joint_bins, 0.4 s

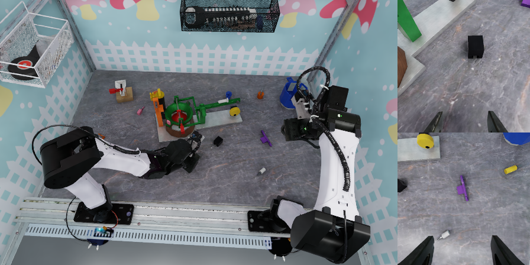R joints -15 60 67 -67 -14 -21, 246 -325 226, 53 11 -84, 18 -98 -2, 59. L joints -61 90 33 18 -18 -12, 234 -7 57, 63 -50 -60, -63 -78 -2, 44. Camera -198 -32 845, 56 2 -83, 5 -100 1

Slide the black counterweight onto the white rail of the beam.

127 130 133 124 131 128 164 132 157 144 143 132 132 125
